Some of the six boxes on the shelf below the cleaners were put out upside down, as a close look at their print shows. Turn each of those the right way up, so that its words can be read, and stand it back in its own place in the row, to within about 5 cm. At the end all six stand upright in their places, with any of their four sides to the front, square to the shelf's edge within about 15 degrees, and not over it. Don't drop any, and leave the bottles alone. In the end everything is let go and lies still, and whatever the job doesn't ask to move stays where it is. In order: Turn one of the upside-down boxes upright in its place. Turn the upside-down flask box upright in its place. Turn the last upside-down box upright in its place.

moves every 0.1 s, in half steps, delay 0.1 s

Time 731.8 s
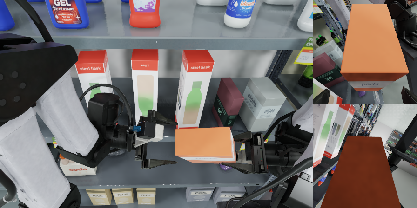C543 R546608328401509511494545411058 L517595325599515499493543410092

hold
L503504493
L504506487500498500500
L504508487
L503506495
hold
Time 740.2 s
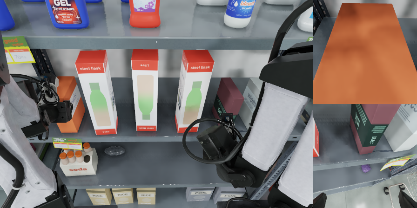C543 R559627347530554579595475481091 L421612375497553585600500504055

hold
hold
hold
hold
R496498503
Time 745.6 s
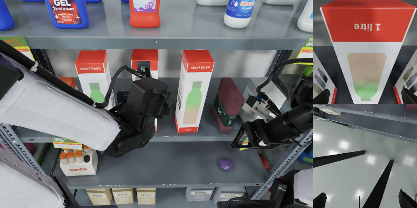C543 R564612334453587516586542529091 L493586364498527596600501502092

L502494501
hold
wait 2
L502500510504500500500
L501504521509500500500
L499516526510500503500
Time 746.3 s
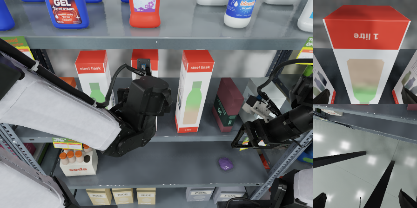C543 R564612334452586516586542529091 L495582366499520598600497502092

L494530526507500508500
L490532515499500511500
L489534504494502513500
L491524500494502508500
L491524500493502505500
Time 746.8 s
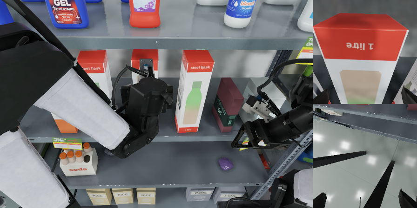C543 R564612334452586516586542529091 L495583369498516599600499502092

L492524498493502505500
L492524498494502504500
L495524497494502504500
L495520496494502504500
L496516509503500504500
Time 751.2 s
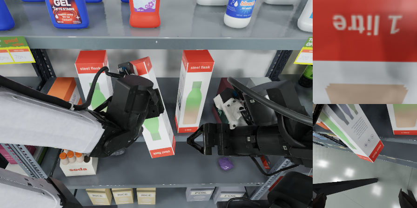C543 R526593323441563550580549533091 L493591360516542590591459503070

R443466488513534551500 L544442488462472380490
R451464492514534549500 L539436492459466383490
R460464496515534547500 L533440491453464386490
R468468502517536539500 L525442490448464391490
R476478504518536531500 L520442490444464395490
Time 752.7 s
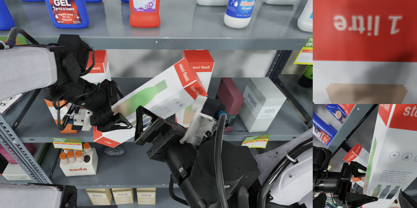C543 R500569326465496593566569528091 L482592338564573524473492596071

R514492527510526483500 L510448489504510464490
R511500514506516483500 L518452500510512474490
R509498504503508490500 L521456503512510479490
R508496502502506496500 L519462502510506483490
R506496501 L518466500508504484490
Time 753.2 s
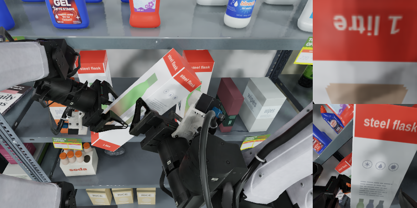C543 R501569328471495596573563525091 L482590337569568522476494597071

R504498500 L515466501508504484490
R502500501 L513468500507502486490
R502498501 L511474501505502489490
L507482499503502493490
L504490500
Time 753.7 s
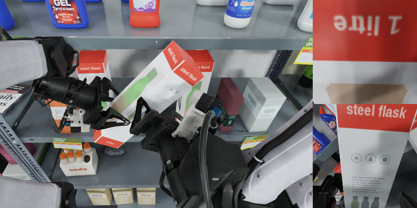C543 R502569329473495596574562524091 L484586338574563523477492597071

hold
hold
hold
hold
R501500507
R502502514498498504500
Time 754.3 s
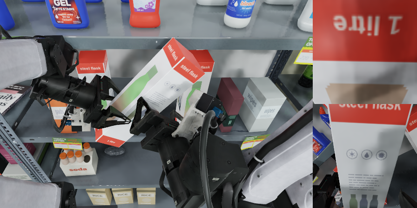C543 R502569329474495596574563524091 L484585338575562523477492597071

R502502514
R497498505497496505500
R496498500500494504500
R496496498500496504500
R496498498
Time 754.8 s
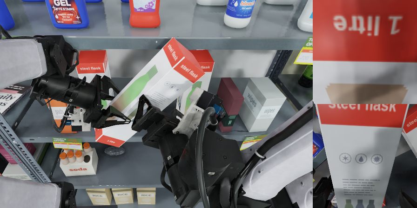C543 R503569331475495597574564523091 L484585338575562523477492597071

hold
R495498511
R493498523
R491494533498496504500
R487488536498494508500
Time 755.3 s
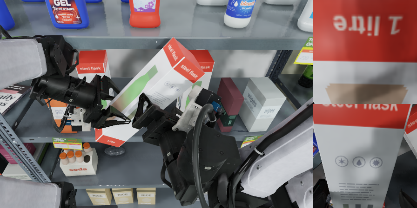C543 R503569335475496597576562522091 L484585338575563523477492597071

R486484533499494511500
R483486530500494509500
R485490517500494504500
R488496507499494502500
R491498500499496502462
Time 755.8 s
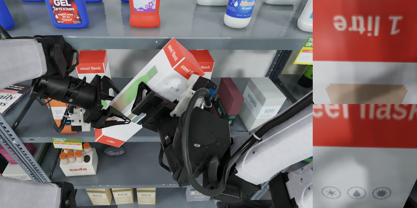C543 R501568340473496596573564523091 L484585338574563523477492597071

R496496500501498503462
R499496502499500502481
R502498501499502502486
R502496501499502502486
R502498501499502502486
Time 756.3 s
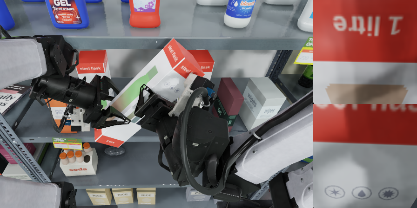C543 R500568340471496596572564524068 L483586338574563523477492597071

hold
hold
hold
hold
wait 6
L501500498500500500522
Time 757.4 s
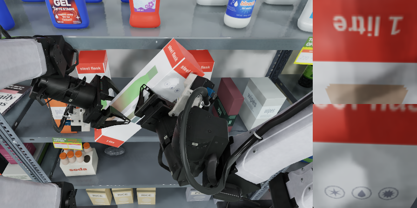C543 R500568340472496596573564524068 L484585338574563523477492597074

L501500498500500500522
L498504499499500502514
R497494501 L494516499495498506500
R497494501 L492518498495498506500
R498496499 L491518500495496506500
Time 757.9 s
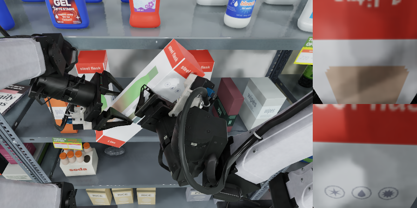C543 R501568340473496596573564523068 L485583338576560524477491597091

R498496499 L480508495495498506500
R498496499 L471496491495498506500
L455476487
L447462490506502505500
L452464494512504503500
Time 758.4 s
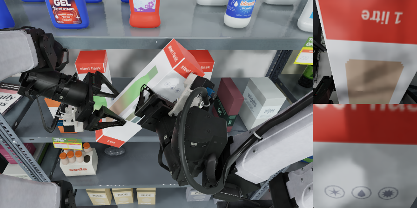C543 R501568340473496596573564523068 L478580335575563522473498596091

L461470497514508502500
R493516510502506483490 L473482496519508511500
R487534518504512464490 L479490497525508521500
R481558531504518440490 L482498496529506532500
R484574537506524423490 L480502495534504541500
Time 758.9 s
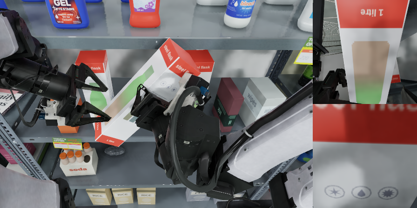C543 R497571342475498597580556522068 L472576335570566529476484596091

R488576539505528416490 L483514494534500545500
R491576538505528411490 L487528489530498548500
R495564533504526418490 L486536489528494549500
R500560529503526424490 L482538491527490551500
R507540517502520445490 L479538497528486549500
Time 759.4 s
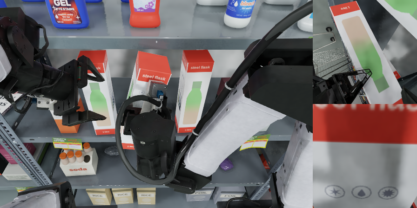C543 R492584349490503599599514510068 L470575337549570551490446584091

R514528509500514462490 L478540500528482547500
R518514504500510478490 L473538505529478545500
R514514502500508482490 L471536506533474542500
R514516502501506485490 L468530511536470540500
R513516502500506487490 L465528512535468537500
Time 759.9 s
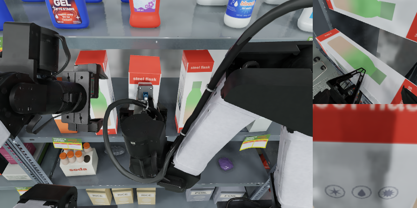C543 R492585350494503600600503506068 L470575339530559575503421561091

R509516527499504488490 L465522517538464532500
R508512553497502492490 L465516517541462526500
R499508580 L464512514541460522500
R487506591 L463510513539456516500
R479510590501490498490 L463508511536456513500
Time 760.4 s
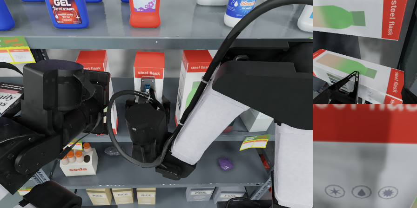C543 R496587365502503600600499498068 L471572343512530595506405529091

R475514584499488497490 L463510507534456512500
R474516567499486497490 L464510501529456509500
R476512555500486500490 L467514495524458509500
R477516533500488500490 L468518493514462511500
R478522518500488500490 L470526492508466515500
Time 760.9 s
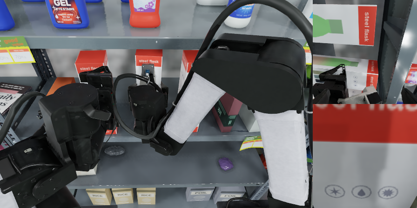C543 R495590377500504600600497500068 L471569344496508600499400508091

R481514507500490500490 L472526493502474514500
R483504503501492503490 L477530493497482516500
R486494502503494504490 L480528495496488513500
R488494501503494504490 L488526497495492511500
R491496500501494503490 L493526497495496511500
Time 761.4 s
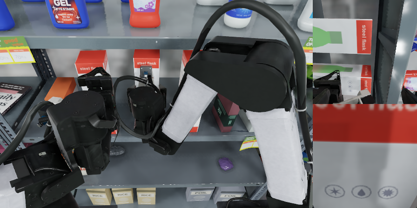C543 R494592378498505600600496502068 L468569343487504599500400504091

R491498500501494503490 L493524497495496511500
R491498500 L495520497496498509500
R496498500 L496510498
L498506499
hold
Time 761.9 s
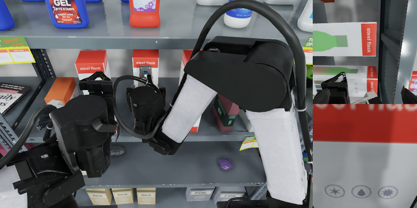C543 R493592378496504600600497504068 L468571343485506599504400506091

hold
hold
hold
hold
hold
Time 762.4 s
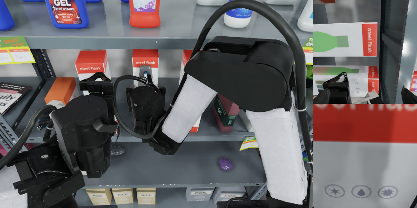C543 R493592378496504600600497504068 L467572343485506599505400507091

R500512500
R500522500
R500522500
R500514500
R500504500498500499525
R500504500498500499525
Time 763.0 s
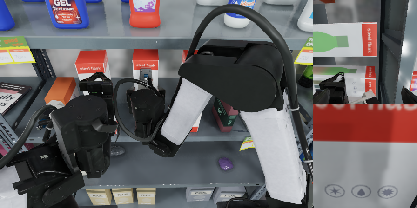C543 R493594378496504600600498504074 L467572343485506599505400507091

R501506498498500499517
R504508497
R504508497
R504508497
R503502488 L499500497500500500478
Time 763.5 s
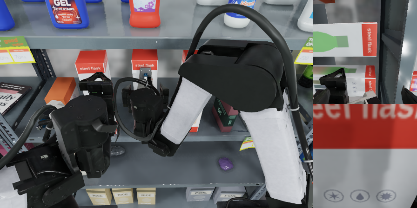C543 R492593378496503600600499504091 L467572343485506599505400507091

R504498478 L495498496502498501478
R506494461 L493498492503498504490
R508488446 L489498490504496506500
R503482433 L487496489504496506500
R505480429 L486494489505494509500
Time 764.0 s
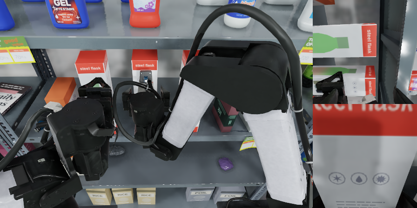C543 R492593373495504600600498505091 L466572342485504599506400505070

R511482432 L490494489504494506500
R513484435 L492494489504494506500
R537492447496500498500 L494492490505494503500
R557502454489496495500 L496492489504494500500
R587510466484492492478 L500492491503496499500
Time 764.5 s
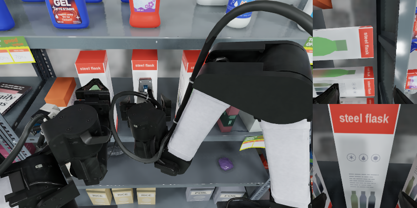C543 R498593361493509599600493507086 L466571340484501599508400503070

R601512475479490497478 L502492492504496495500
R617522483475490497489 L503490493506496492500
R625528489472492498500 L506494492505496494500
R626532492472492502500 L508498493502496496500
R625536494471494504500 L508500493500496496500
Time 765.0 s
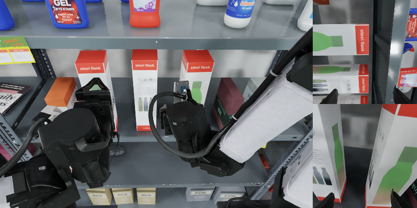C543 R524597359494525597599489509070 L468569338484498599503400499070

R622540495471496504500 L507498495501496494500
R617540496472496507500 L507494495503496490500
R606538500477494507500 L507494495503498488500
R597538502480490506500 L510496494503498490500
R581536503481482502500 L509496495503498490500
